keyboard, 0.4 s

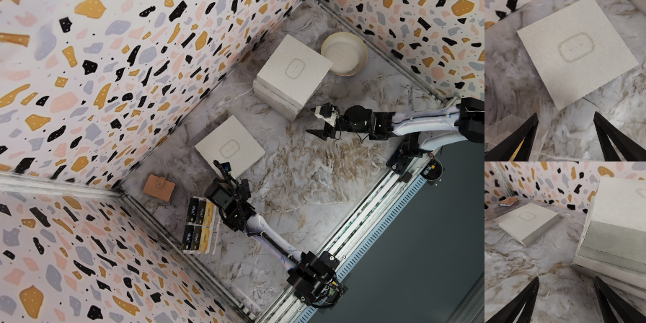R 254 1053 323, -85 47 23, 26 -1 97, 79. L -44 1074 94, -11 85 52, 98 -1 22, 80. Camera 1164, 0 99 16, 100 0 0

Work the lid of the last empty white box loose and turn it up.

R> a39 f21 s41 i1 L> d2 f29 w3 k2
